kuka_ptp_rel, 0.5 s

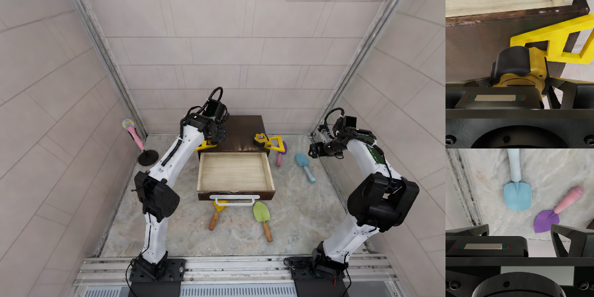R joints -17 108 99 -56 -7 -20, 441 -418 185, 43 -1 -90, -6 100 -4, 85. L joints -27 121 130 -63 -14 -18, 488 92 269, 62 -7 -78, 11 99 0, 68. Camera -51 60 811, 64 -1 -77, -1 -100 0

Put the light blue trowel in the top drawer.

R: PTP_REL {A1 -2.58, A2 3.59, A3 -5.66, A4 7.20, A5 -1.16, A6 -3.40}
R: GRIP(86.0)
L: GRIP(27.9)
